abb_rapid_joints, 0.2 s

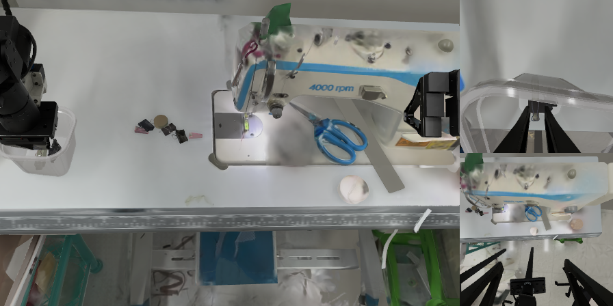R joints -13 78 99 -84 -6 -12, 277 -300 320, 46 -1 -89, -1 -100 0, 93. L joints 2 119 87 -54 0 1, 406 267 42, 7 1 -100, 2 -100 -1, 23. Camera 5 2 691, 51 -10 -86, -4 -100 9
T_ROB_R: MoveAbsJ [-13.4,77.7,98.9,-84.0,-5.8,-11.5], vmax, fine, tool0;
T_ROB_R: g_MoveTo 93.2;
T_ROB_L: MoveAbsJ [2.3,118.9,86.9,-53.6,-0.4,0.9], vmax, fine, tool0;
T_ROB_L: g_MoveTo 23.4;

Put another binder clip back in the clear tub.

T_ROB_L: MoveAbsJ [1.9,119.2,85.7,-51.3,0.0,1.5], vmax, fine, tool0;
T_ROB_L: g_MoveTo 0.0;
